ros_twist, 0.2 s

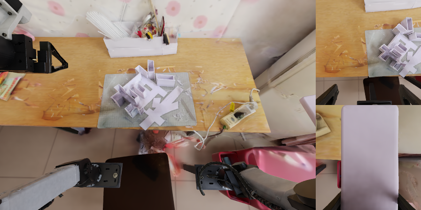R 147 -530 915, 38 -29 -88, 10 -93 35, 71. L 271 287 1046, 47 -3 -88, -3 -100 3, 92. Camera 56 -1 1291, 40 1 -92, 2 -100 -1

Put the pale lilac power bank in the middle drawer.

right_twist: {linear: {x: -0.120, y: -0.016, z: -0.080}, angular: {x: -0.06, y: 0.13, z: 0.02}}
right_gripper: {position: 0.029}
left_twist: {linear: {x: 0.000, y: 0.000, z: 0.000}, angular: {x: 0.00, y: 0.00, z: 0.00}}
left_gripper: {position: 0.093}
